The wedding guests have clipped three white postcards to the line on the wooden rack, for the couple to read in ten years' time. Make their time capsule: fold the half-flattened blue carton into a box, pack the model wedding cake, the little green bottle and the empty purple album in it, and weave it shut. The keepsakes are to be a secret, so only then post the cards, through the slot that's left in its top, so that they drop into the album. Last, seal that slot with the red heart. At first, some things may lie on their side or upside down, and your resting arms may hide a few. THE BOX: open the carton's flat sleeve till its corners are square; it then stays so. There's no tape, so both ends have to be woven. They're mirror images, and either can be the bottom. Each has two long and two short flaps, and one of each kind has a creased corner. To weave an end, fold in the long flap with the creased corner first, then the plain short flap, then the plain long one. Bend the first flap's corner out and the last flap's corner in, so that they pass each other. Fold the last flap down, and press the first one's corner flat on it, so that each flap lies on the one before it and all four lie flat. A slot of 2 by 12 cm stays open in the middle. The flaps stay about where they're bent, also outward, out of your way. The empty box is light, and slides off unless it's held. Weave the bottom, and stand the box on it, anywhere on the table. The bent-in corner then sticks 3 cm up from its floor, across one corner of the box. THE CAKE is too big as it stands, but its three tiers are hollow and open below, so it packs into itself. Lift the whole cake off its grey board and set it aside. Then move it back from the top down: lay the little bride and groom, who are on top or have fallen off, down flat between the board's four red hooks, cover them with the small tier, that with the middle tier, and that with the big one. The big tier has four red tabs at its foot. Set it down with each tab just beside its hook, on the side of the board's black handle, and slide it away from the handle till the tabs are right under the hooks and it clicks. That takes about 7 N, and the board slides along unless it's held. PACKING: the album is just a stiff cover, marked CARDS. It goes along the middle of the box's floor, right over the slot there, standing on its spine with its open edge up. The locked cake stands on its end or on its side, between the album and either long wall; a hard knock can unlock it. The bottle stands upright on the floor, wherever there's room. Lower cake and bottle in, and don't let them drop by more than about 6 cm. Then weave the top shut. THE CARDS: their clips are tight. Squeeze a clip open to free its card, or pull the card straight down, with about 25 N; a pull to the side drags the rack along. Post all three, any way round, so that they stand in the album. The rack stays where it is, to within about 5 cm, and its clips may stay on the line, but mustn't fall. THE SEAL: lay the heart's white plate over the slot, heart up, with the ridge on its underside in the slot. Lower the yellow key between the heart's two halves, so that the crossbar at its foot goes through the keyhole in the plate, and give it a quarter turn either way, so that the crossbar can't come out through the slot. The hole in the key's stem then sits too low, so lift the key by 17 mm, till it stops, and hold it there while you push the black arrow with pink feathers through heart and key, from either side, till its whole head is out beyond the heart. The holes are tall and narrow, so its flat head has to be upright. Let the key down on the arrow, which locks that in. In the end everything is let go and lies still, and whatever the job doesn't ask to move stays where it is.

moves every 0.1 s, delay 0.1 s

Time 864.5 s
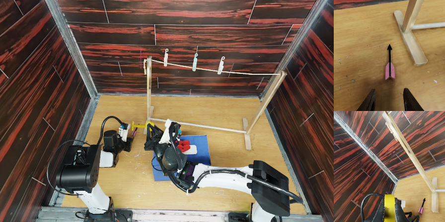C552 R484644349457489590564567538013 L450716376524556579596500471041

hold
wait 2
L503506508499500499500
L505512515
L506514517498499498500
